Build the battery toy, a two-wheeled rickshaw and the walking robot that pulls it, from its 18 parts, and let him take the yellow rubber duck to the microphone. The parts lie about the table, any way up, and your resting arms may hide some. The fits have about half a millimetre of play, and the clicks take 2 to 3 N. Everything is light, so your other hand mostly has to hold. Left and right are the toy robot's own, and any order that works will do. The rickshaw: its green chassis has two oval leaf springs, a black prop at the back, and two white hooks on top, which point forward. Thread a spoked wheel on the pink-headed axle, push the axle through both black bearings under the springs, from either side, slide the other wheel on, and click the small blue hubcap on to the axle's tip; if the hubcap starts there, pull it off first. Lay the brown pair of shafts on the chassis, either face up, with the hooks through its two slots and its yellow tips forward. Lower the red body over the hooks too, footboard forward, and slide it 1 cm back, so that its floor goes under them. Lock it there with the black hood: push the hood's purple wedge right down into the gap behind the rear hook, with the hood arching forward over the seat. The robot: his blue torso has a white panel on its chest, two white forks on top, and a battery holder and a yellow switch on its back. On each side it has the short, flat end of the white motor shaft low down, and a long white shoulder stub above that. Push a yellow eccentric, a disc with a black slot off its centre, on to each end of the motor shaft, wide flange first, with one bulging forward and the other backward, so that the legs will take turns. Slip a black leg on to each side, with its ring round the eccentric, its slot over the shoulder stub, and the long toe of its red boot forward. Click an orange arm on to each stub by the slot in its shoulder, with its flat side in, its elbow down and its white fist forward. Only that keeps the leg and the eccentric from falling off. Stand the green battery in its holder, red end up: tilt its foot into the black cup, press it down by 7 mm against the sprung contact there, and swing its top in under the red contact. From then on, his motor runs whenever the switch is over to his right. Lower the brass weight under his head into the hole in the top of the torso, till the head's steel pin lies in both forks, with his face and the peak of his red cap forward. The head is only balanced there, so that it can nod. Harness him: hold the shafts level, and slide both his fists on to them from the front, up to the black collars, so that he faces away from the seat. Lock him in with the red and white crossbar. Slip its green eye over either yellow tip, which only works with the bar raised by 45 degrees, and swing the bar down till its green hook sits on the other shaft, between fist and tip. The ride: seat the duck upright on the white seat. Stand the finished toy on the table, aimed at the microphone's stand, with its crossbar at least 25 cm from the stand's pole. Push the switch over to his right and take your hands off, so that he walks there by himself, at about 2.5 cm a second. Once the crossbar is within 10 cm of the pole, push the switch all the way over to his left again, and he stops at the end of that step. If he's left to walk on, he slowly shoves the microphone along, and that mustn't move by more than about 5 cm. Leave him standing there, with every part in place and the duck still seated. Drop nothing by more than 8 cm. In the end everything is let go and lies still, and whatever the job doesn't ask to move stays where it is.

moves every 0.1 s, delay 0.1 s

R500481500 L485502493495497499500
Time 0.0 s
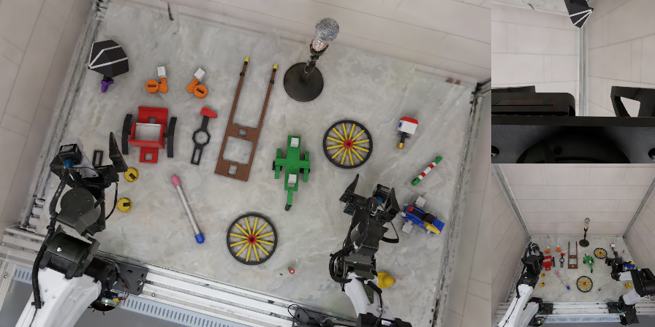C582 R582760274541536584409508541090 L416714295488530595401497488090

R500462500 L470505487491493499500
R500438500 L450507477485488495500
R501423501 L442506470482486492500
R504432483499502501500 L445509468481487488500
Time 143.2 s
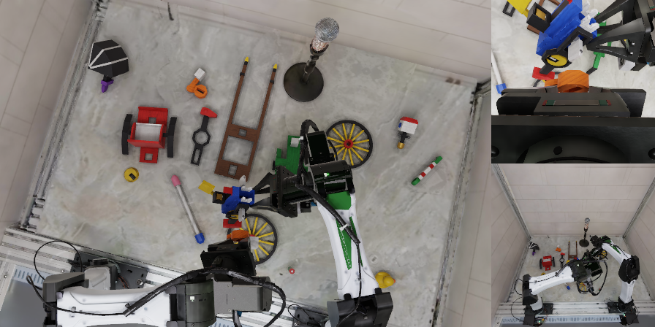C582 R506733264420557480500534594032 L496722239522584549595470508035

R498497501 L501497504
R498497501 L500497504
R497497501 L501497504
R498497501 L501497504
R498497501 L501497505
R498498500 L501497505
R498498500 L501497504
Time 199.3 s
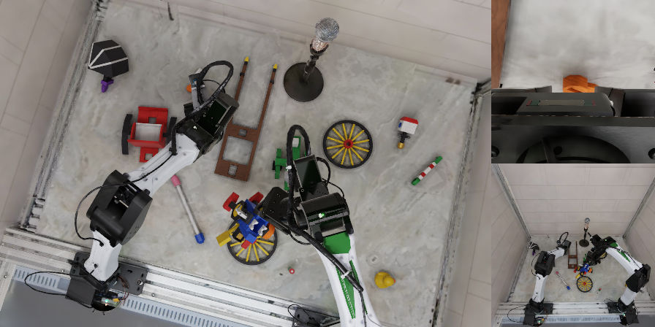C582 R509728256449586494424458549032 L471776334488577563402501479050

L497492510504499502500
L497494508503499501500
L497496506
L498497505
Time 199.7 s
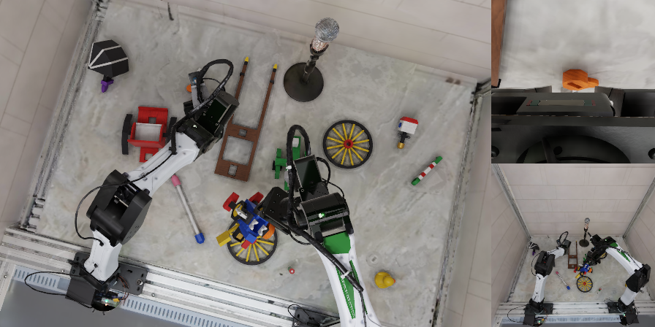C582 R509728256449586494424458549032 L470775335487576564402501479050

L498497505
L499497505
L499497505
L499497504
L499497504
L500497503
L500497503
L498502508
L497507512
L496509515
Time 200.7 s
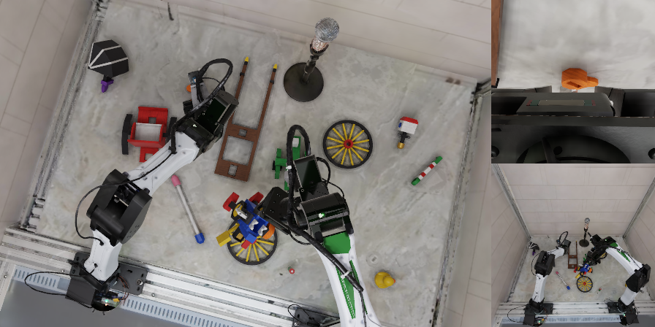C582 R509728256449586494424458549032 L470775336486575565402501478050

L496507512
L499504510
L502501510
L503502510
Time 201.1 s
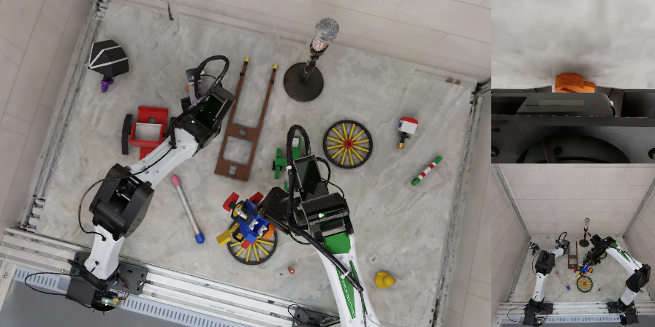C582 R509728256449586494424458549032 L468779339485575564403499477050

L501504510
L500505509
L501505509
L502502507
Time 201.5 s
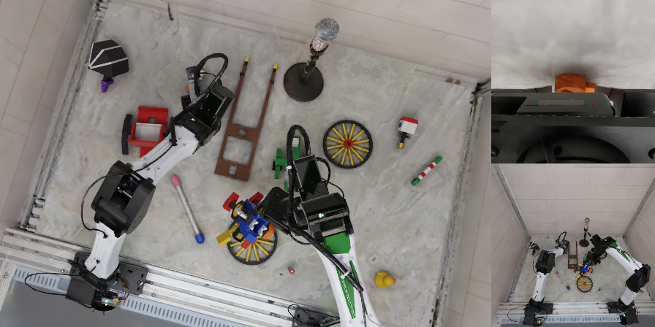C582 R509728256449586494424458549032 L467780341484575565403499477050

L504500505
L504498503
L504498503
L504499503
L504499503
L504499503
L504499502
L504499502
L503499502
L503500502
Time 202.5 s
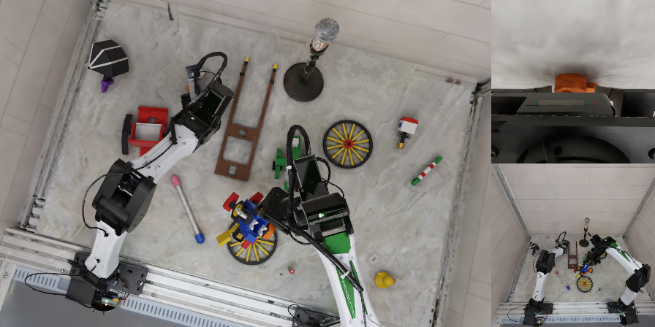C582 R509728256449586494424458549032 L467781342484574565403500477050

L503500502
L503500501
L503500501
L503500501
L503500501
L503500501
L503500501
L503500501
L502500501
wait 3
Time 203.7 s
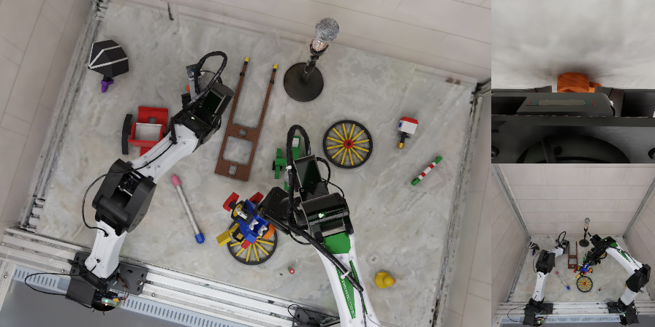C582 R509728256449586494424458549032 L468780342486574565402501478050

hold
L501500500500501500473
L500500500500501500473
L500500500500501501485
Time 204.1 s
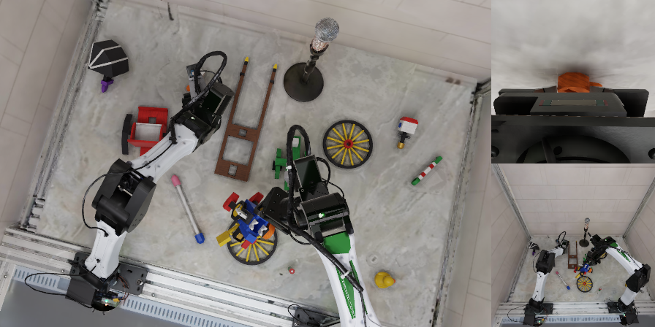C582 R509728256449586494424458549032 L468780343486574565402501478037

L500500500500500501489
L499500500500500500489
L499500500500500500489
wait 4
L500491500
L500483500
L501468495500501498490
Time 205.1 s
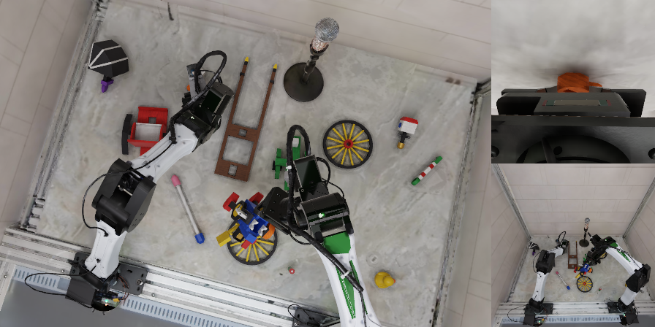C582 R509728256449586494424458549032 L468780343486574565402501479035

L502453490500501495490
L506441468499503486490
L511432449499504477490
L515434432497505471490
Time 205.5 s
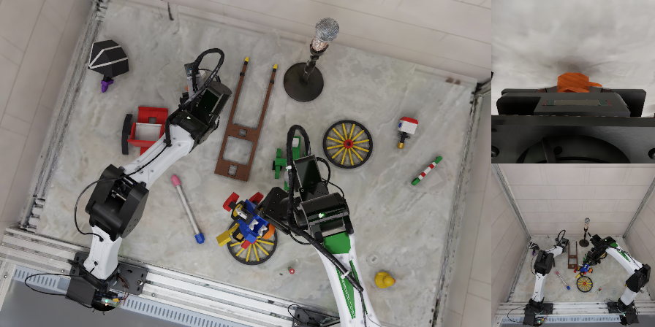C582 R509728256449586494424458549032 L468775341489576564402503481035

L520440428495505468490
L525447426491506468490
L524452425489507468490
L521454423486507469490
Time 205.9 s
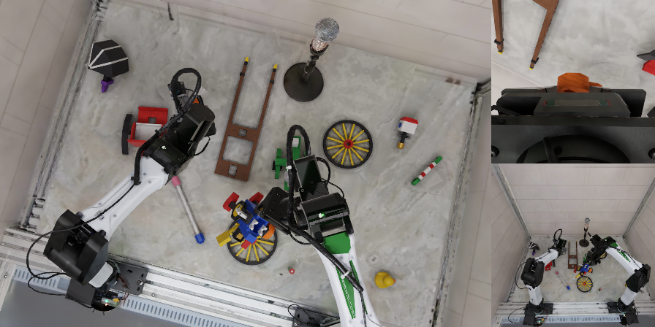C582 R509728256449586494424458549032 L472753319518577561406532486035

L519456421484507470490
L519456419482507471490
L518457418481508472490
L516460418479508475490
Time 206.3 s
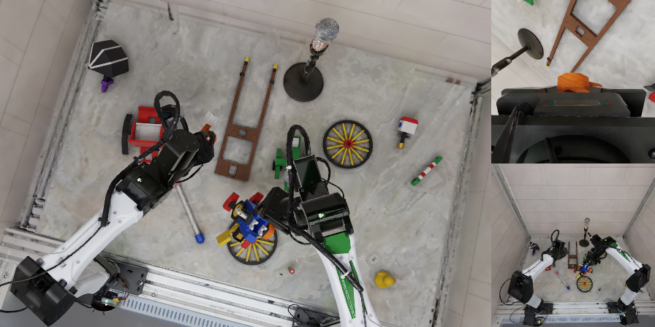C582 R509728256449586494424458549032 L477737298545574551419557488035

L514462420478509477490
L512466426478508480490
L509469432479508482490
L510478442482506486490
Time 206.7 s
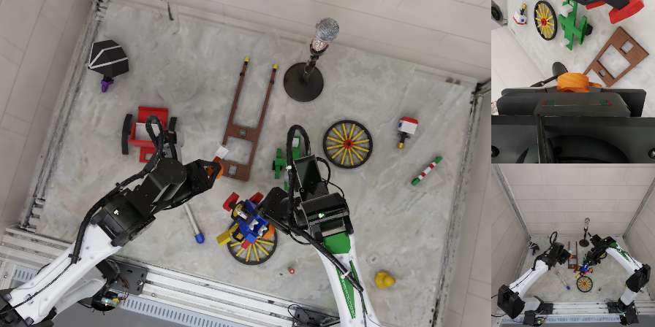C582 R509728256449586494424458549032 L482725277565568534433572484035

L512484451485505489490
L514493463490503493490
L513500473493501496490
L507501483496500497490
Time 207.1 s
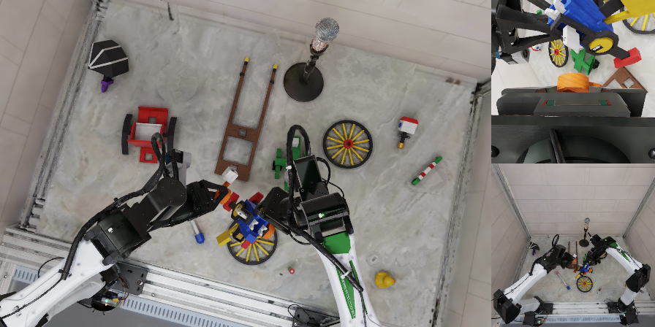C582 R509728256449586494424458549032 L486721264573565522438576479035

L503500491497499498490
L500498496499498498490
L500497497
L500497497
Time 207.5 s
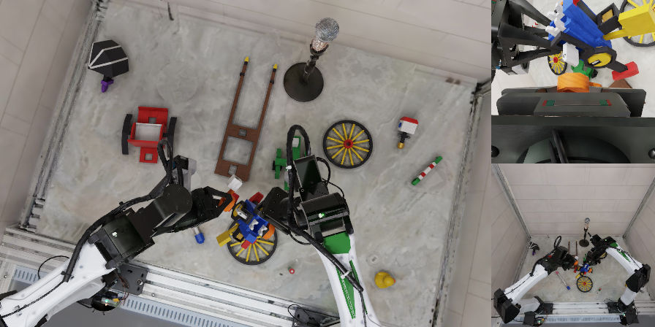C582 R509728256449586494424458549032 L488722261573565519438575477035

L499497498
L499497498
L499497498
L499497498
L499497498
L499497498
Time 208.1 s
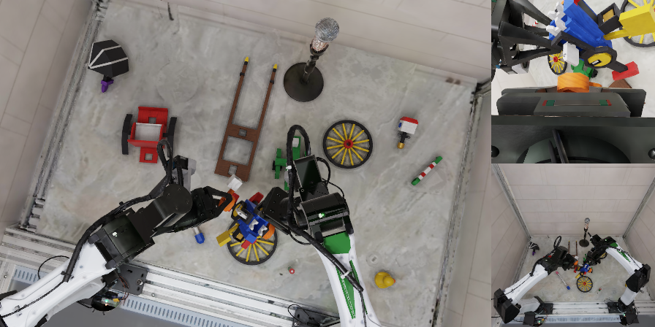C582 R509728256449586494424458549032 L488721261573565520439575477035

L499497498
L499497498
L499497498
L499497498
L498497498
L499496498
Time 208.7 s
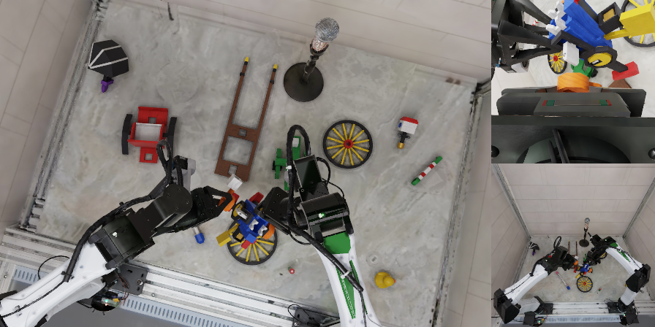C582 R509728256449586494424458549032 L488722261573565520439576476035

L499497499
hold
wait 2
L503500497
L505501495500501499490
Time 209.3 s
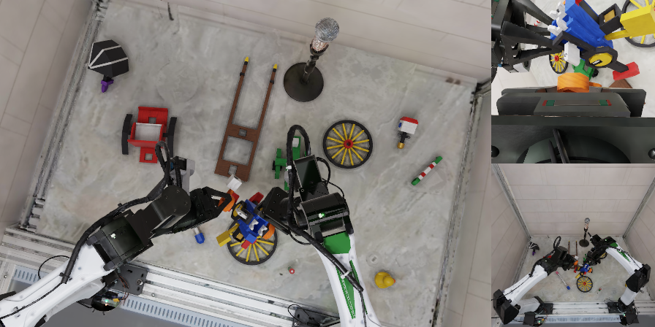C582 R509728256449586494424458549032 L488721261574565521440576476035

L507502494
L507503496
L507503497
L507504497499500500490
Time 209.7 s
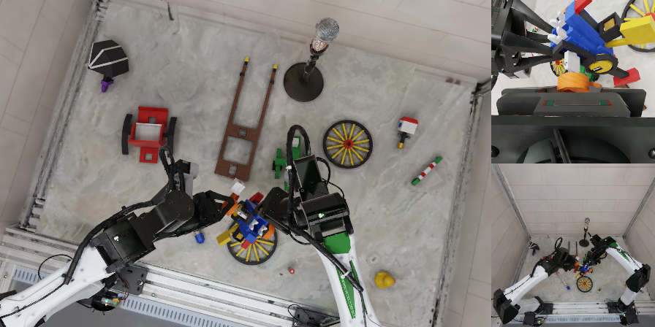C582 R509728256449586494424458549032 L490722259574564520440577477035

L506504498
L504504500
L503505501
L502505502
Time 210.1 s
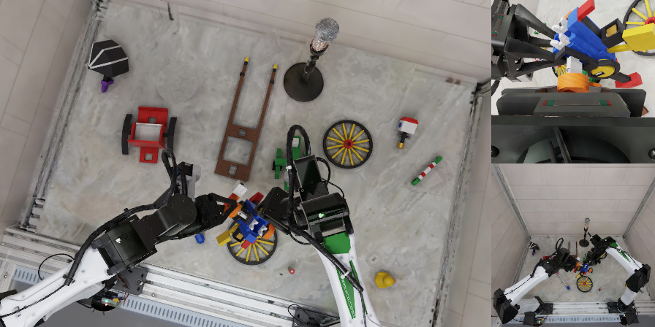C582 R509728256449586494424458549032 L491721258575563519441577477035

L502505502
L502505501
L502505502
L502505501
L502505502
L502505502
L502505501
L502505501
L502505501
L502505501
L502505501
L502505501
L502503501
hold
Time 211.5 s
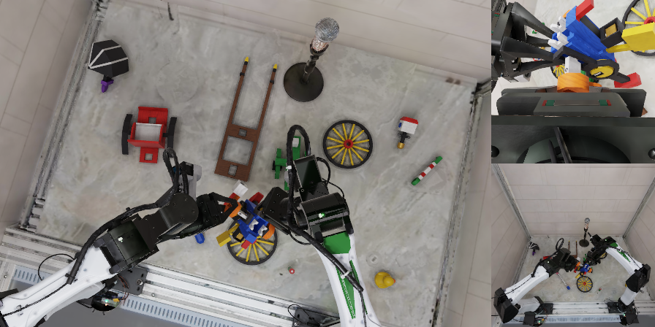C582 R509728256449586494424458549032 L491722258574564519440577476035

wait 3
L502500500
L503500499
L503500499
L503500499
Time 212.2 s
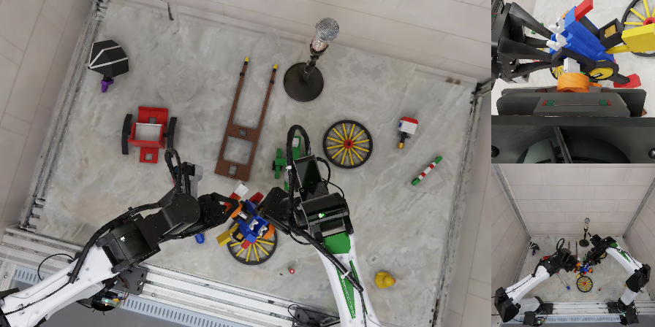C582 R509728256449586494424458549032 L492723258574565519440576476035

R499500501 L505502497
R498499501501500500490 L508504494499500499490
R498498502 L510506493
R497497504502500502490 L510508492499501499490
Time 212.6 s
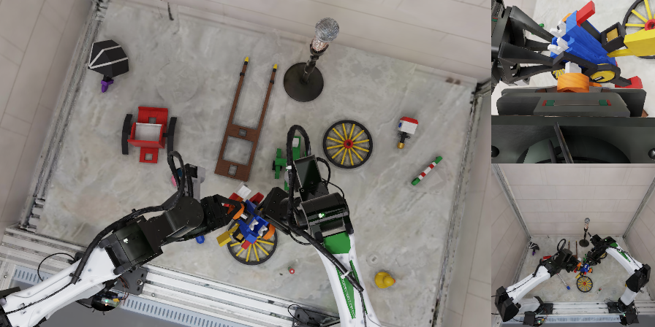C582 R509728256449586494424458549032 L493723257574564520440576476035

R495496505502500503490 L512509490
R494495506503500504490 L513509489498503499490
R493494506503500504490 L509507491498502500490
R493494507504500504490 L506506492498502500490
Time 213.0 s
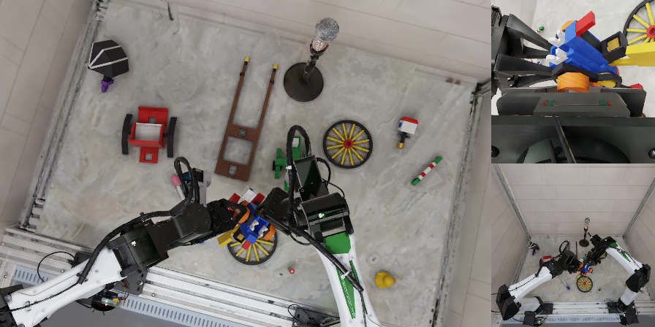C582 R509728256449586493424459550032 L496725255574564519440577477035

R493494507504500504490 L504505493498502500490
R492493508504500505490 L504506492497503500490
R492493507504500505490 L504505492497504500490
R492493507504500505490 L504505492498504500490
